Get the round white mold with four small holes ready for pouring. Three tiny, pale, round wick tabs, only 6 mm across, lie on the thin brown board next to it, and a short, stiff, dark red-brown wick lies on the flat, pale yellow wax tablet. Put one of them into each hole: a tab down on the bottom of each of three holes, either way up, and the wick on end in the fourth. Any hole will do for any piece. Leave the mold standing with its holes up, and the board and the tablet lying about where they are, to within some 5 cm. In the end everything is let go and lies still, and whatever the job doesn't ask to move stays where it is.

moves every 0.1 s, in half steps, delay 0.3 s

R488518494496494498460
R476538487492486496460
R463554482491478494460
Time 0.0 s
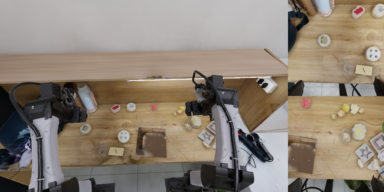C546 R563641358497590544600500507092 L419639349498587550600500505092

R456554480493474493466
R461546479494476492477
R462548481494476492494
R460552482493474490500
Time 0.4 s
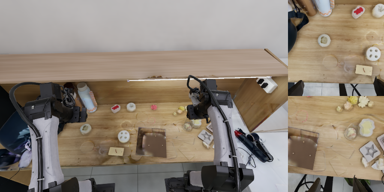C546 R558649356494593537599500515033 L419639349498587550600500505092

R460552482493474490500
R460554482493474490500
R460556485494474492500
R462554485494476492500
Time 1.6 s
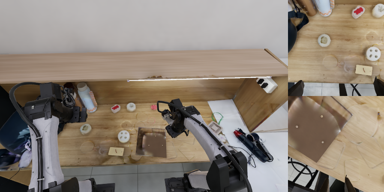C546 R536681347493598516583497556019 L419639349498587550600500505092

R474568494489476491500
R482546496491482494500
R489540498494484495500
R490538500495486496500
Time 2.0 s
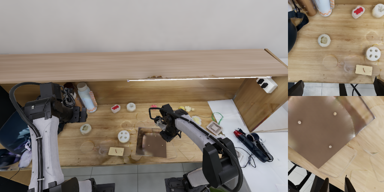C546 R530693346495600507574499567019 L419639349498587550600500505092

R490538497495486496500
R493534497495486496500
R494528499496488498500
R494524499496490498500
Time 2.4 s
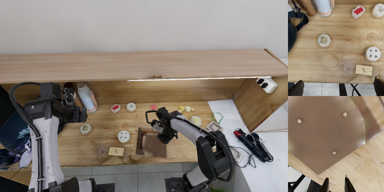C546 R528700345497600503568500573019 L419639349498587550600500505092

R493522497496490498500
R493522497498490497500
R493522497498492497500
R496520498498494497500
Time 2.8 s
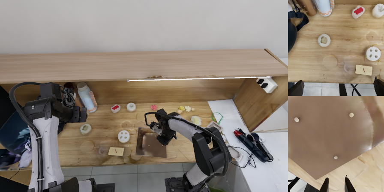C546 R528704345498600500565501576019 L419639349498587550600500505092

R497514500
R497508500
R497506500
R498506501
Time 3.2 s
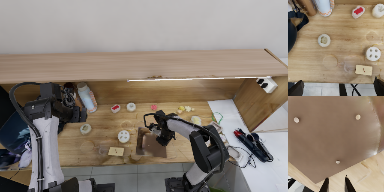C546 R527707345499600499562502578019 L419639349498587550600500505092

R498506501
R498504501
R499504498
hold
hold
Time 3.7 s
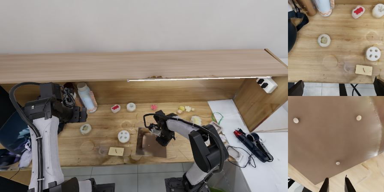C546 R527707345499600499562501579019 L419639349498587550600500505092

R500514503
R499522506
R501528502
R501524502
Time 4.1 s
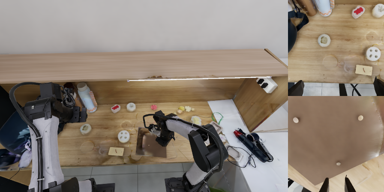C546 R527708345499600499561501579019 L419639349498587550600500505092

R501518502
R501510502
R503510500
R503512500
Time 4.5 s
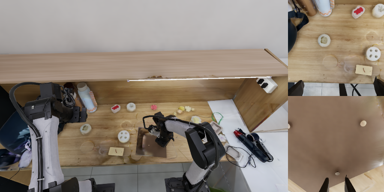C546 R527712346500600499561501579019 L419639349498587550600500505092

R502512499
R503510498
R503508500
R503506500
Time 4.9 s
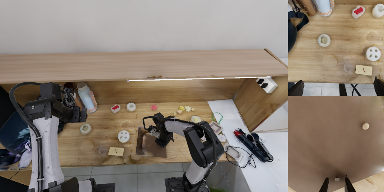C546 R527714346500600499561501579019 L419639349498587550600500505092

R503504498
R503504498
R503504498
R503504498
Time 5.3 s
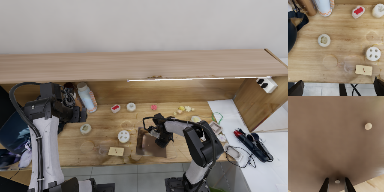C546 R527715346499600499561501579019 L419639349498587550600500505092

R503504498
R503504498
R503504498
R502502499497500500487
R502500499497500500487
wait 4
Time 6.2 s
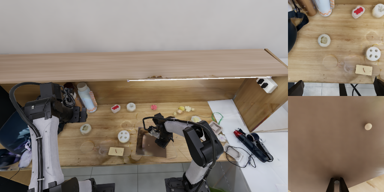C546 R527715346499600500561501579006 L419639349498587550600500505092

R500500500498500501507
hold
R498494501
R498490501
R498476504
R495464506
R480446519507500507500
R462430532516502513500
R439426539520502518500
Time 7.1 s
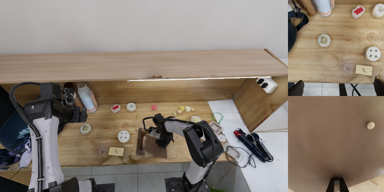C546 R528715344501600496560502580006 L419639349498587550600500505092

R419422541523502523500
R421430537521504522500
R414436531519506523500
R409440531520508525500
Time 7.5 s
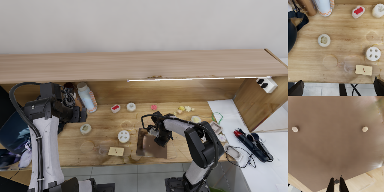C546 R524709346500600498559502581006 L419639349498587550600500505092

R400442532519508526500
R397448534519508526500
R393454537517508527500
R396462530513508525500
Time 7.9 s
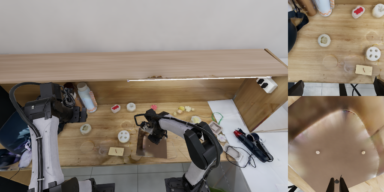C546 R513704349493600505558499581006 L419639349498587550600500505092

R396466530513506525500
R394464531513506525500
R395466528513506525500
R395468528513506525500
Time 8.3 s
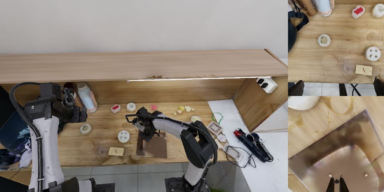C546 R499701353484598514558498581006 L419639349498587550600500505092

R396470527513506525500
R404472527512506524500
R427472522508506519500
R436476521509506516500
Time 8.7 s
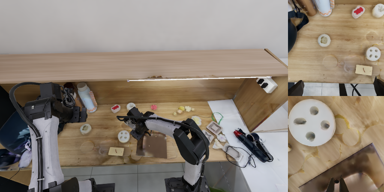C546 R484700357475595520558498581006 L419639349498587550600500505092

R442478522510506517500
R441480520510506517500
R451480518508506514500
R456478517506506513500
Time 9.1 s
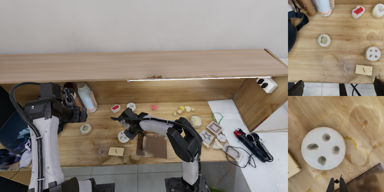C546 R474701359469592523559499581006 L419639349498587550600500505092

R460474519508504511500
R460472519509504513500
R461472518509504513500
R463472517508504511500
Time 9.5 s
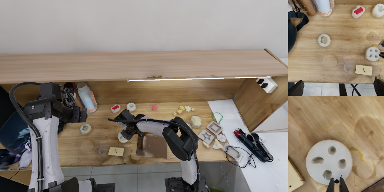C546 R469703360466591525559500581006 L419639349498587550600500505092

R464474516507504510500
R467470516507504510500
R472468515507504510500
R476466515507504510500
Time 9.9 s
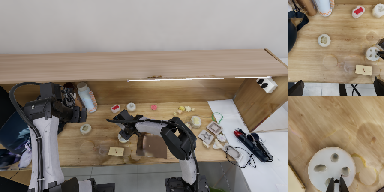C546 R466703361465590526559499581006 L419639349498587550600500505092

R476466515505504511500
R476468515505504511500
R476468515505504511500
R483472510506504508500
R491484504
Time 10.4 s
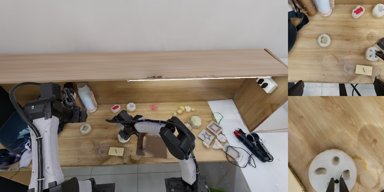C546 R465703361464589527559499581006 L419639349498587550600500505092

R494488502
R497490502
R498490504
R498492501
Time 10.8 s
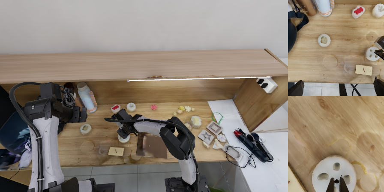C546 R463701362462588529560500580006 L419639349498587550600500505092

R500492500
R500494500
R500494500
R500494500
R500494500
R500494500
R500494500
R500494500
R500494500
R500496500
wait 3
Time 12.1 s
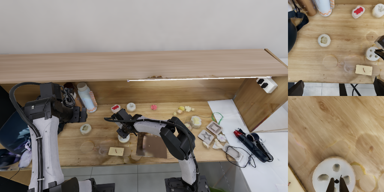C546 R462700363462587530561499579006 L419639349498587550600500505092

hold
R497510502
R495518503
R496526505
R498532501
R502540499494500495500
